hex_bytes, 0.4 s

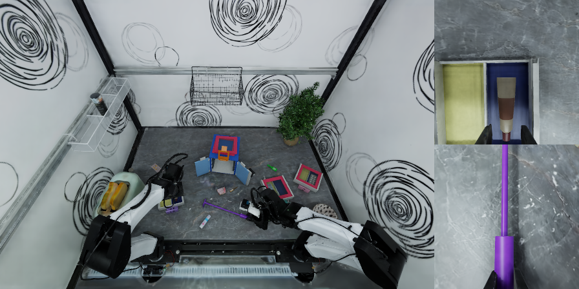R 153 859 265, -57 81 13, 33 8 94, 16. L -209 825 380, -9 94 32, 97 1 26, 25. Camera 888, 0 77 64, 100 -1 0

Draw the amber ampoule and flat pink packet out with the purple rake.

7DB80B8427F881D804FFF800800800800800800BD8
